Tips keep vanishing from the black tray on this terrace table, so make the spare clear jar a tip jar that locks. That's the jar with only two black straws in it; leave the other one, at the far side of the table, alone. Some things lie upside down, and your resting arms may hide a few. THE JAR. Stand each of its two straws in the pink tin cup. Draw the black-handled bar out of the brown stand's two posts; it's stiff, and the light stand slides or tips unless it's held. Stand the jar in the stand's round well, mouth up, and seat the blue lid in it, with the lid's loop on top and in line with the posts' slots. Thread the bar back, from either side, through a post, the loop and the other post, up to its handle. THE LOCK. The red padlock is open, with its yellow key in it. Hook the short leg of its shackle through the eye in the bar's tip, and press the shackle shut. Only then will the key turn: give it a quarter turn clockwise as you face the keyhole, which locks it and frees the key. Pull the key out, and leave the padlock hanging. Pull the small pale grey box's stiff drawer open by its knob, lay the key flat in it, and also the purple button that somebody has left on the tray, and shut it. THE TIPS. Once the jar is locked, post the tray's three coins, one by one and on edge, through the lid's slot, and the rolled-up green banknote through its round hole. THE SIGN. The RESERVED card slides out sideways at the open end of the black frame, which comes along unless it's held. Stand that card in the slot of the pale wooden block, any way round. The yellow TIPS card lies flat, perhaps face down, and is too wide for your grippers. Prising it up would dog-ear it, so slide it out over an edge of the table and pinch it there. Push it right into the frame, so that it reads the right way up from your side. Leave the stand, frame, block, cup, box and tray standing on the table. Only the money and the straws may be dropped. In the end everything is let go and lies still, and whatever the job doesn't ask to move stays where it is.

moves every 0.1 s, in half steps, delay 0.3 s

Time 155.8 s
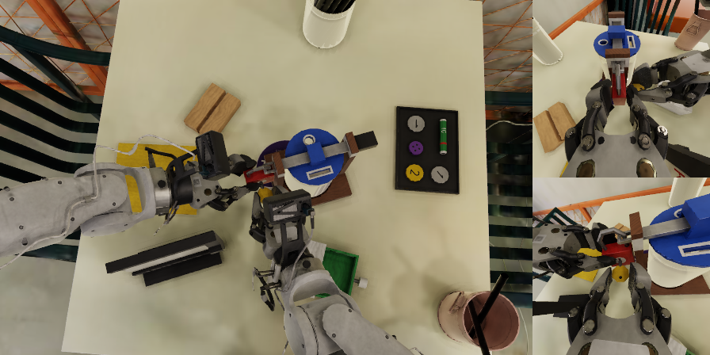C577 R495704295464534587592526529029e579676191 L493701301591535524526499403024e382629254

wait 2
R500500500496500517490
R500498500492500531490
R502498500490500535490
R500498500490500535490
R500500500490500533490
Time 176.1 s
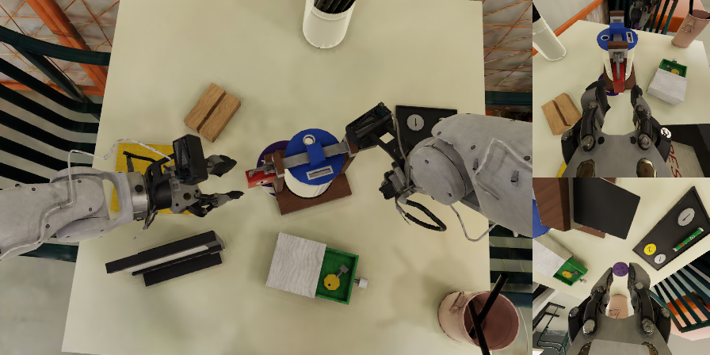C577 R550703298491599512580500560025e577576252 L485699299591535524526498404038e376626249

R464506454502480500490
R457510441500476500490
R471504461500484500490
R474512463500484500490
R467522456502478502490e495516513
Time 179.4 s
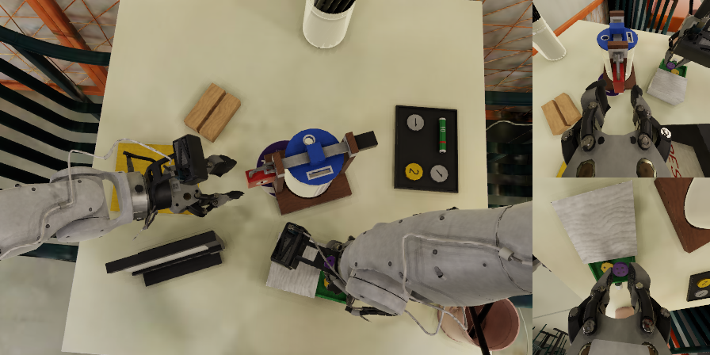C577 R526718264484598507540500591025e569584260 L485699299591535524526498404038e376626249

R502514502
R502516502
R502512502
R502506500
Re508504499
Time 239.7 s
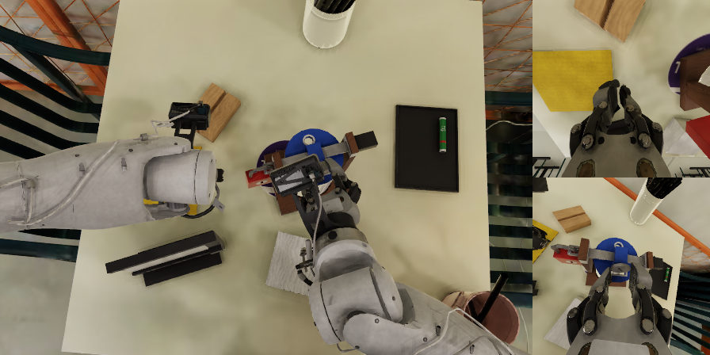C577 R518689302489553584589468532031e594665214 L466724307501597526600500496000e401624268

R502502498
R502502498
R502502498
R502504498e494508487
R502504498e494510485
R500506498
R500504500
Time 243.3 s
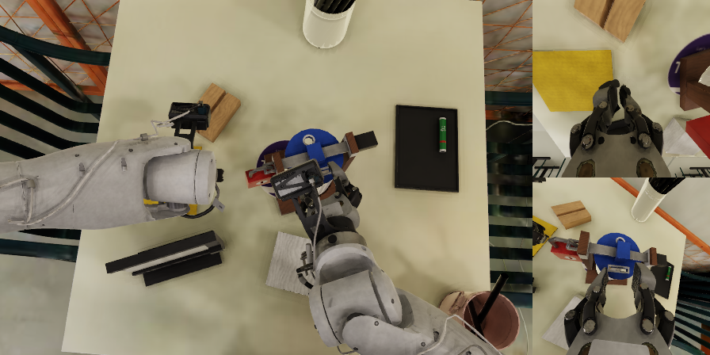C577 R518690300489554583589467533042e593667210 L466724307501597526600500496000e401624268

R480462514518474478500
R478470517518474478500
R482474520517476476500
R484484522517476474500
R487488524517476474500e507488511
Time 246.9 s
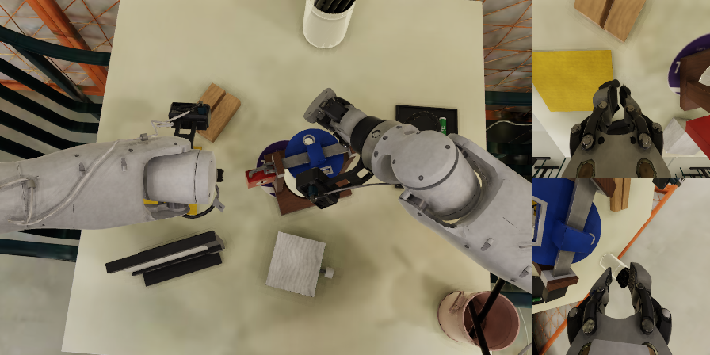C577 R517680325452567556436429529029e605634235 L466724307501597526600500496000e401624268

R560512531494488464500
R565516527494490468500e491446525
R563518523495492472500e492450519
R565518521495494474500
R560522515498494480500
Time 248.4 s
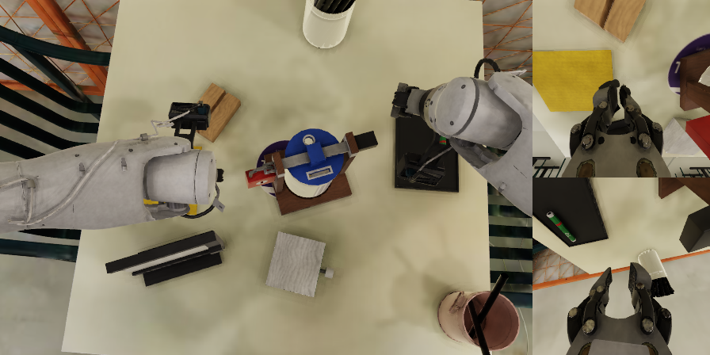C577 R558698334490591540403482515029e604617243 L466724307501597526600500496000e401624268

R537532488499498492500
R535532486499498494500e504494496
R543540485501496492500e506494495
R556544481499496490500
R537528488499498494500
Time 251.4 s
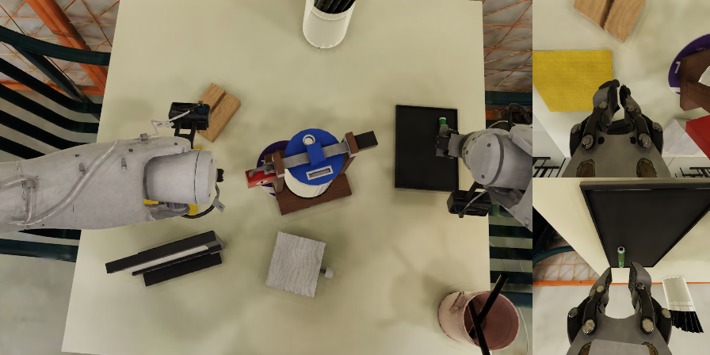C577 R585721325502591540400499506029e607616239 L466724307501597526600500496000e401624268

R500518500
R498518500
R496516500
R498514500
R498512500
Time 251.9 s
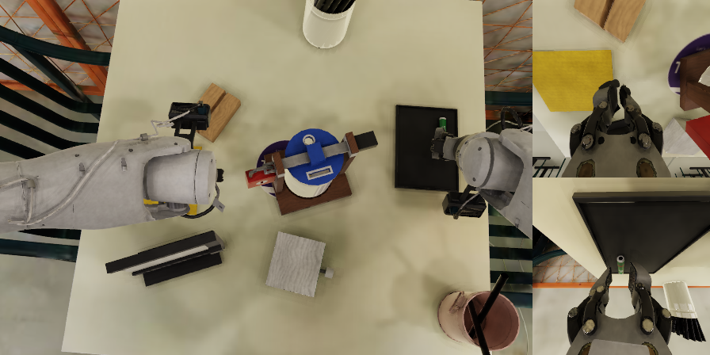C577 R585725325503591540400500507029e605618241 L466724307501597526600500496000e401624268

R500512502
R498512502
R498508500
hold
hold
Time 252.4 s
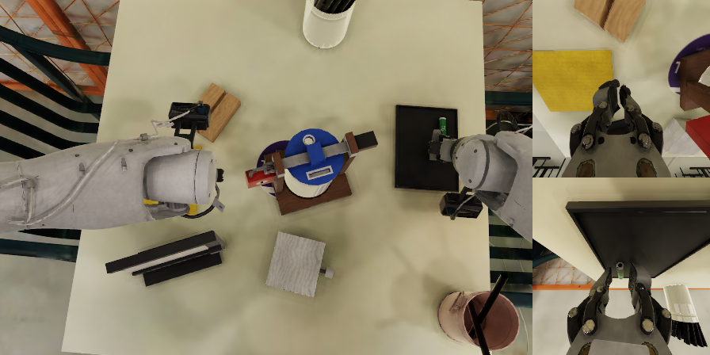C577 R585729325503591540400500506029e604620242 L466724307501597526600500496000e401624268

hold
R498498500
hold
R500498500500500500471
R500498500500500500471
R500498500500500500483
R500498500500500500490
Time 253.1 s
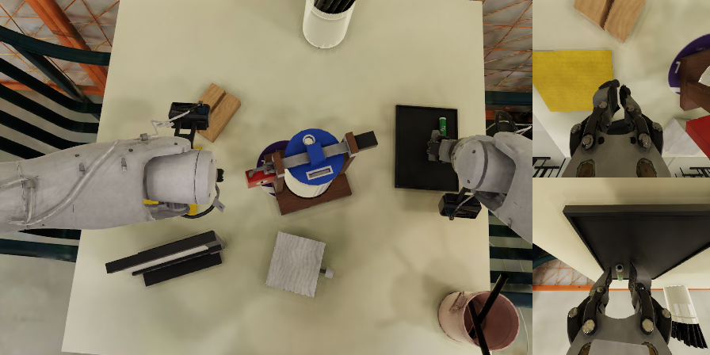C577 R584729325503591540400500506023e604620242 L466724307501597526600500496000e401624268

R502498500500500500490
R502500502500500500490
R500478502
R500458500
R492442499499506506490
R485442494493514511490
R471438493488522517490
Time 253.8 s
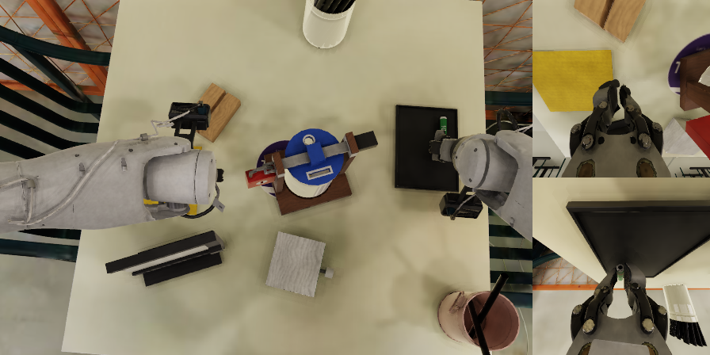C577 R584726325503592540400500506011e604619242 L466724307501597526600500496000e401624268

R461434490486526522490
R454434489486526522490
R450436488487524524490
R448436488485524524490
R450438486485524524490
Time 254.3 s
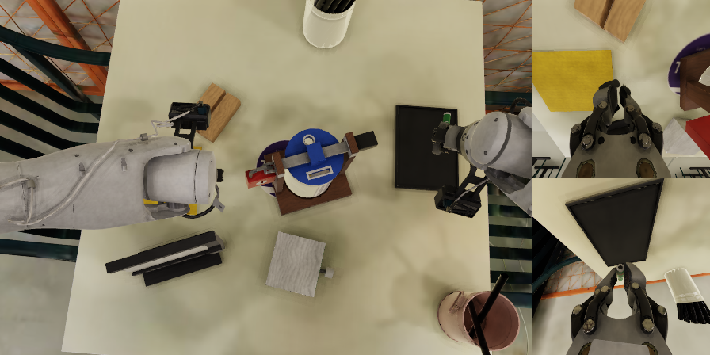C577 R578712322497595530404489524011e607613239 L466724307501597526600500496000e401624268

R446438488485524524490
R448440488485524526490
R448442490485524526490
R448444490485524524490
R449446492485522526490
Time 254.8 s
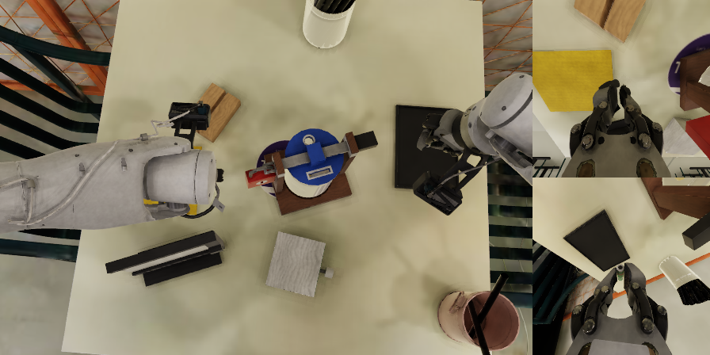C577 R565697317481597518416475548011e608609238 L466724307501597526600500496000e401624268

R449448494485522526490e496480502
R453452495483524526490e494478505
R456452499485522524490
R456456499485522524490
R454458501483520526490
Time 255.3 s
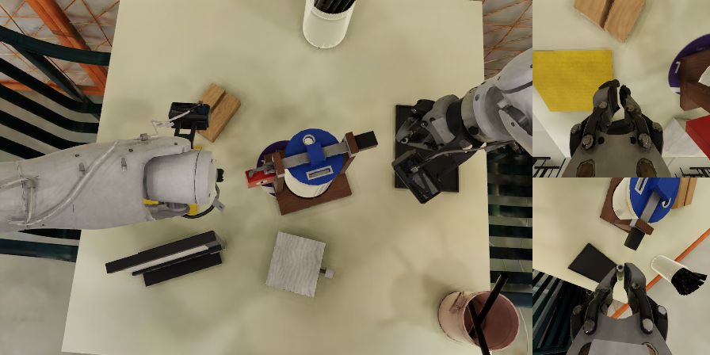C577 R551683314461591509437466569011e608607238 L466724307501597526600500496000e401624268

R456464503483520524490
R458470505483520524490
R456480503481518524490
R456486505479518525490
R454496503479518525490e484490518
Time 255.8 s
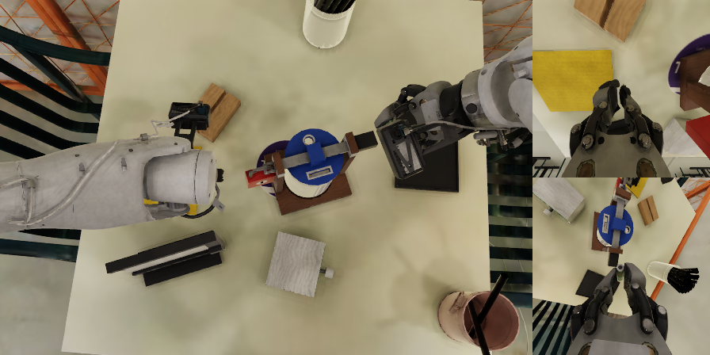C577 R538671313441580505461466585011e606602240 L466724307501597526600500496000e401624268

R454504503479518525490e482492518
R458512503479518525490
R456516505477518525490
R458524501477516525490
R456524503477516525490
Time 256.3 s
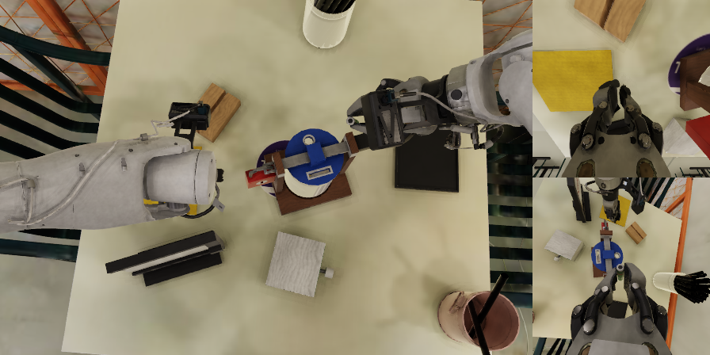C577 R526668314423564503483476596011e603602243 L466724307501597526600500496000e401624268

R462524502475518525490e482514520
R470524501478516521490e482512518
R486522500485510512490
R494522501494504505490
R498524502
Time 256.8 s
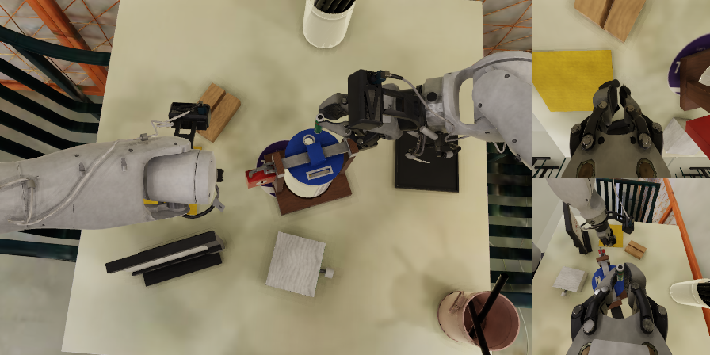C577 R515671315410544505503494600011e600606248 L466724307501597526600500496000e401624268

R500522500
R500518500
R498518500e489496509
R498518500e487494512
R500520500498500498490
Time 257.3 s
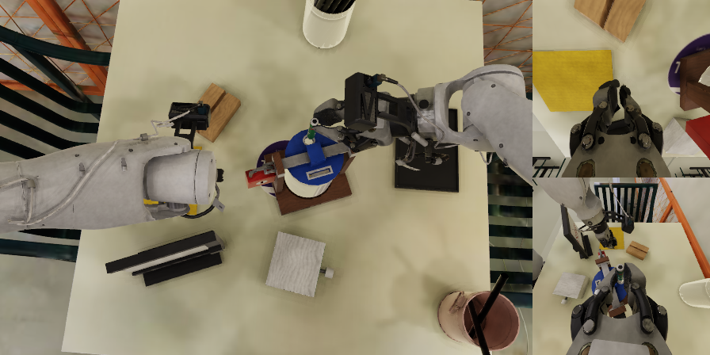C577 R514675315409541506506499600011e598609249 L466724307501597526600500496000e401624268

R502512502
R500508500
R500504500
R500504500
R500504500
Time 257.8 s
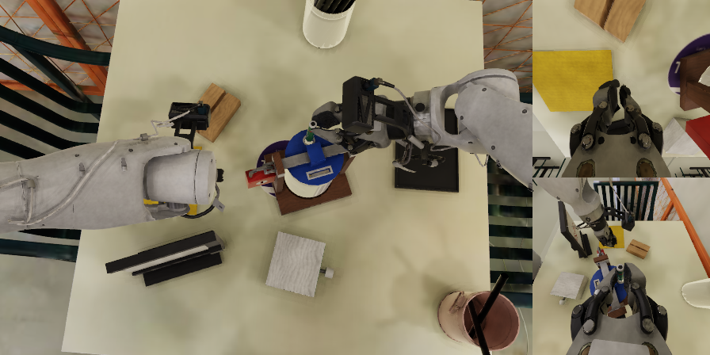C577 R513678315409541506506499600011e596609251 L466724307501597526600500496000e401624268

R500504500
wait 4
R500502500
R500504500
R500506500
R498506502
R498506502
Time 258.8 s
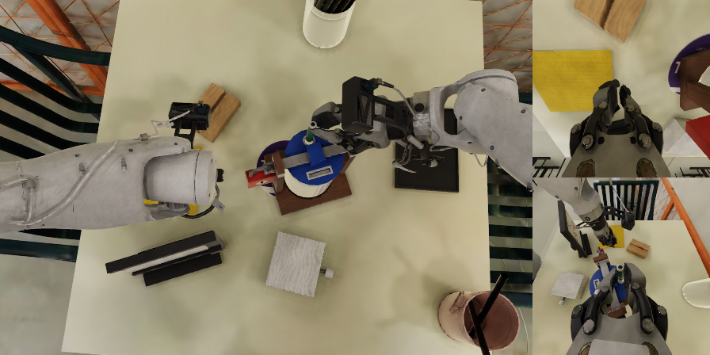C577 R513679315409541506506500600011e596609251 L466724307501597526600500496000e401624268

R500506500e491490507
R500504500e491488507
R502504502
R500502504
R500504502
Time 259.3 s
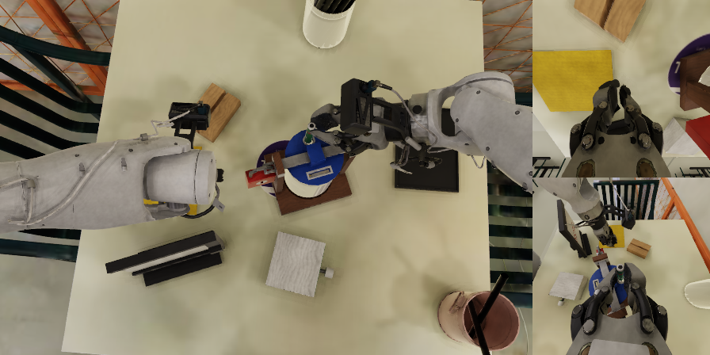C577 R513681315409541505506500600011e595609252 L466724307501597526600500496000e401624268

R500506500
R500508500
R500508500e491492507
R500508500e489490507
R502506502
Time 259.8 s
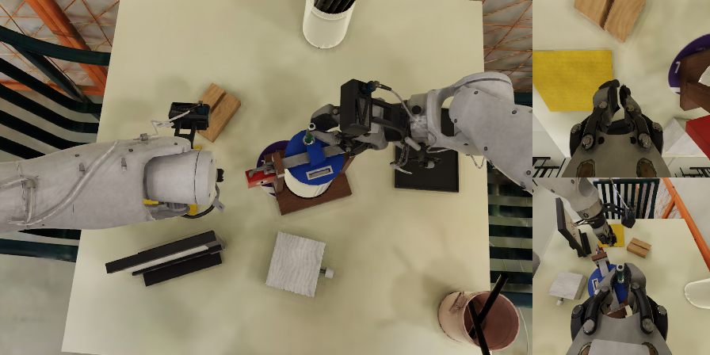C577 R513681316409541505506500600011e594609253 L466724307501597526600500496000e401624268

R502506502
hold
hold
hold
hold
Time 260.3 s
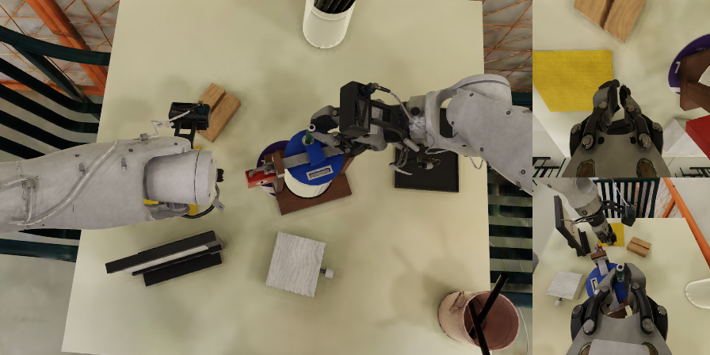C577 R513683316409541505506500600011e593608254 L466724307501597526600500496000e401624268

R500502500 L500512500
R500504500 L498524500
R500506500 L498532500
R500506500 L498532500e519504506
R500504500 L498524500e519496508
L496514504
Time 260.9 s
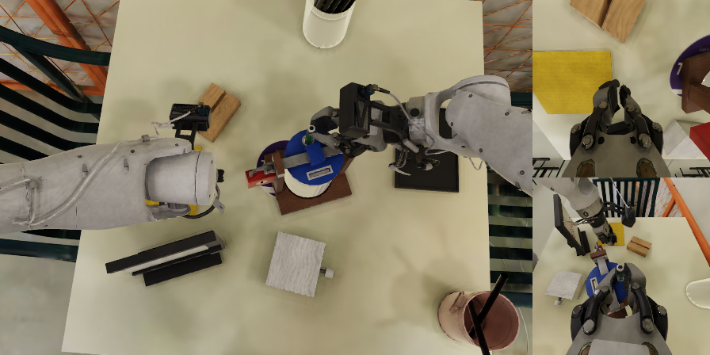C577 R513684316409541505506500600011e593608254 L466726307501597526600499497000e401625268

R500500500500500500514e491488507 L498508504
R500500500500500500513e489486507 L500510502
R500500502500500498510 L492508499
L484504498e503480506
R496470496502498498500 L478502501e501474508
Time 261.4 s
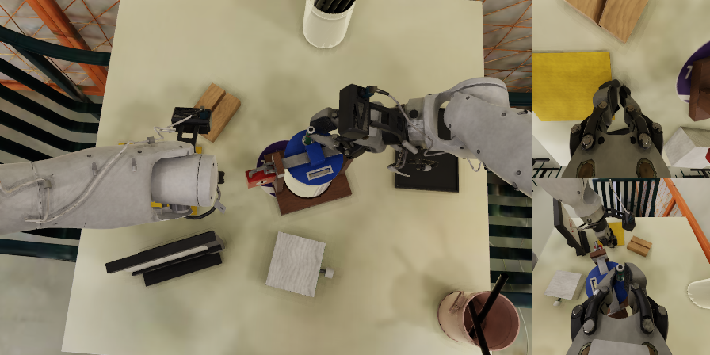C577 R513685315409541505506500600017e592608254 L466731308501597526600500497000e404625269

R491442493504496496500 L476500503
R469444477503490492516 L470502499
R455466461502486486516 L462502498
R446478448502482484510 L458502499
R446486448503484488500 L458504499e486478500
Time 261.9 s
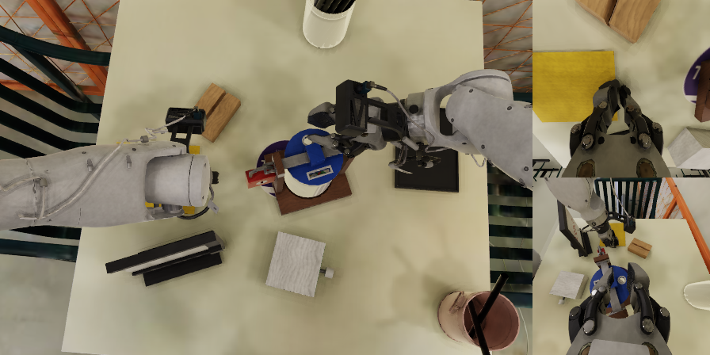C577 R511679314410544504504499600025e591602254 L462731308502596526600499496000e403622269

R447494446503486488500 L457504497e488478499
R449502441501484488500 L451504498
R468498463501490494500 L467506496
R468504465501492494500 L469506495
R461512456501490490500 L463506494
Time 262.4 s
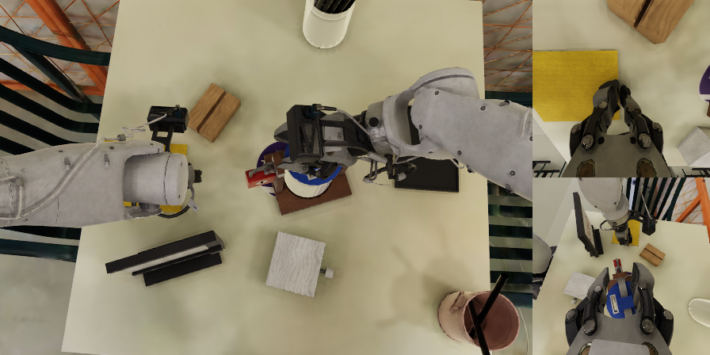C577 R499676302417555494491497600038e587593254 L454731308502596527600499496000e399618268

R451516441501486488500 L453506495
R470508463501492494500 L467506494e496486500
R474510463499492494500 L467506494e496486500
R467520456499492490500 L461506494
R459524442499488490500 L455506495
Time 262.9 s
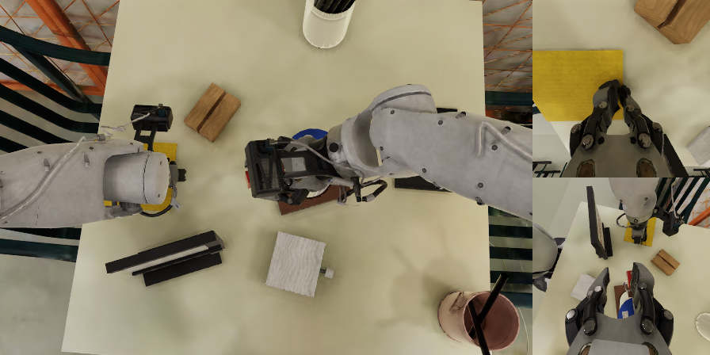C577 R490679292422562487482497598038e582589257 L447731309503596527600498496000e395615266

R473514461501492494500e489506507 L467506494
R478512468502494496500e495510507 L479506492
R476512469500494496500 L485506492
R478514464499494494500 L485506494
R480512470500494496500 L485506494
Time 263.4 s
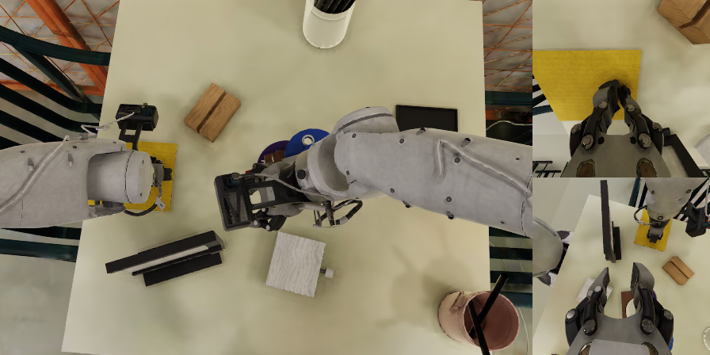C577 R483683283428567483476499597038e577588259 L441731309502596527600499496000e392613266

R485508476500496496500 L487506493
R488508481 L487506493
R490504483500496498500 L487506493
R490504485 L487506493e506492503
R493502491 L489506493e507492505
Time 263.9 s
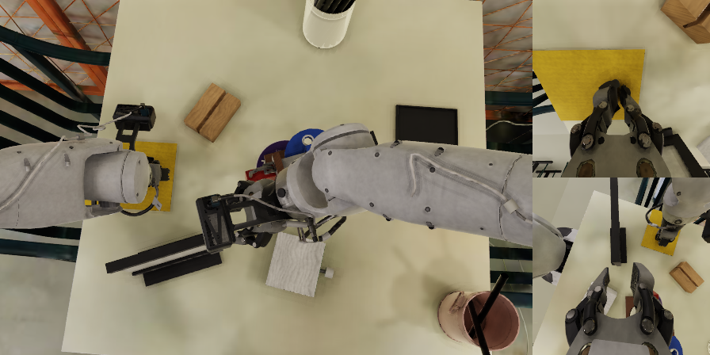C577 R478687276431570481472499596038e573589260 L440731309502596527600499496000e392612265

R497502494 L483506494
R498500496 L479506492
R498500496 L479506492
L485506492
L489506493
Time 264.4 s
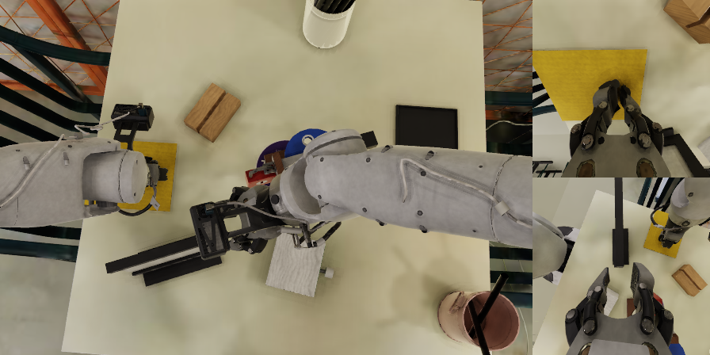C577 R477687274432570480471499596038e572589261 L439731309502596527600499496000e392611266

L491506493
L491506493
L491506493
L491506493
L493504493
L493504493
L493504493
L493506493
L493506493
L493504495
L493504495
L493504495
L495504494
L495504494
L495504494
L497492494
L501478494
L534482500
L567492508
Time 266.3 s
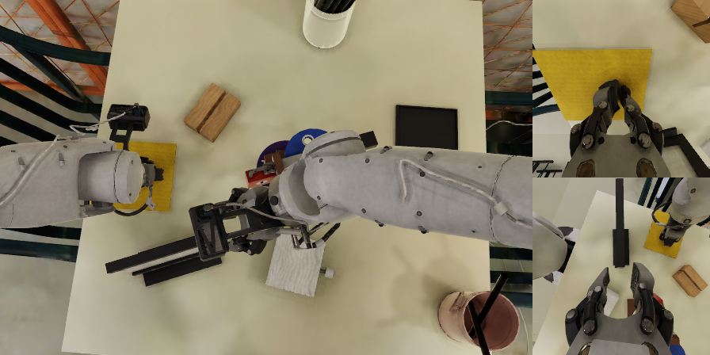C577 R477687274432570479470500596038e572589261 L437731309501596526600499496000e392611265

L585500506
L581502505
L551508506
L523514505
L505512506
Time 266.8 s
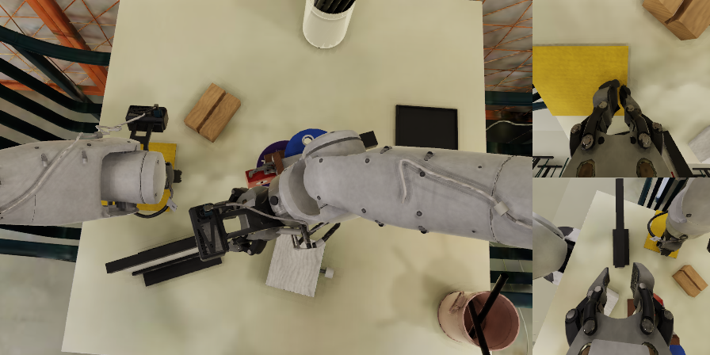C577 R477687274432570479470500596038e572589261 L448730307500597525600501497000e396612268

L507506505
L506504503e513496507
L506502501e513496505
L496502500
L488502501
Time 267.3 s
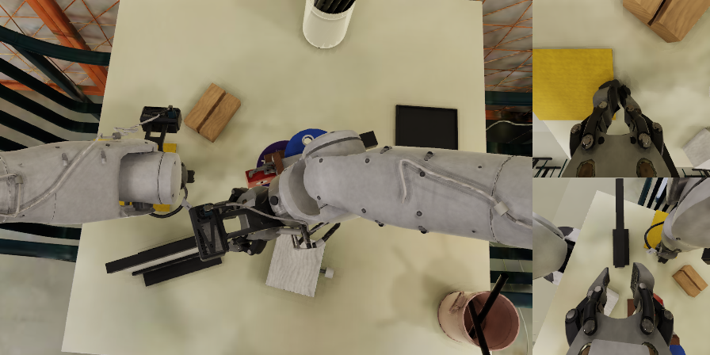C577 R477687274432570479470500596038e572589261 L452732308501597526600500497000e400614269

L482502502
L476502501
L474502501
L472504499
L470504499
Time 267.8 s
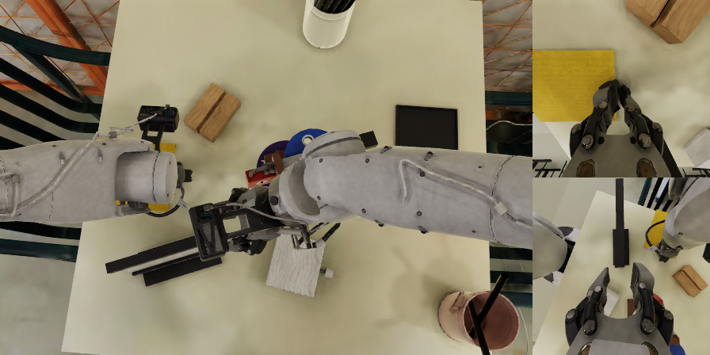C577 R477687274432570479470500596038e572589261 L450732309502596526600499496000e400613269

L470502499e494488499
L468502498e494488499
L468504500
L480504498
L480504498
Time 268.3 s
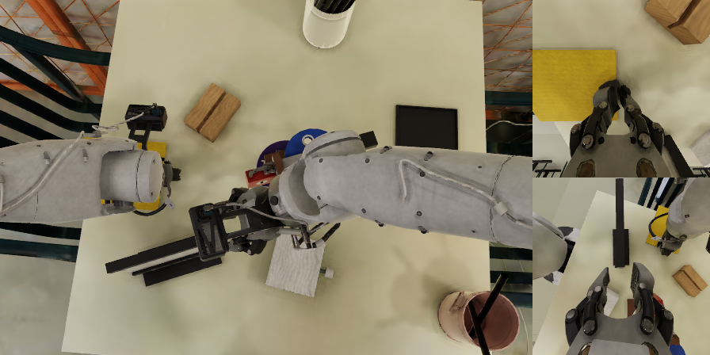C577 R477687274432570479470500596038e572589261 L445731309502596526600499496000e397611268

L477504497
L475504497
L481504496
L481506496
L479506496
